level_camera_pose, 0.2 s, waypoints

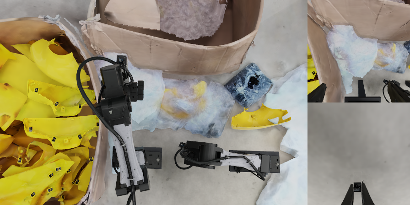R 235 1464 -43, 0 100 -1, 47 1 88, 11. L -103 886 213, 3 88 48, 100 -1 -3, 92. Camera 1504, 0 99 17, 100 0 0
R559866239500600499547501588011 L474722303503588548600499497092

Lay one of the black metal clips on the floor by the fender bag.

R560871239501600500548499588006
